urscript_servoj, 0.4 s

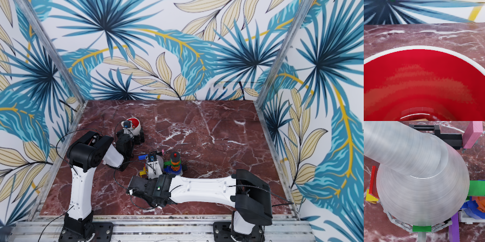R joints 77 96 68 -41 38 56, 185 29 139, 65 15 -74, 23 -97 1, 16. L joints -18 130 47 71 -18 -4, 496 195 38, 97 1 -22, 1 -100 1, 94. Camera -109 -65 883, 62 -1 -78, 0 -100 1
servoj([1.3433, 1.6671, 1.1834, -0.7115, 0.6651, 0.9776]) # right
rq_move(212) # right
servoj([-0.3146, 2.2644, 0.8137, 1.2307, -0.3221, -0.0731]) # left
rq_move(2) # left

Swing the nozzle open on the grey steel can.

servoj([1.3215, 1.6538, 1.2560, -0.7798, 0.6492, 0.9557]) # right
rq_move(224) # right
rq_move(0) # left
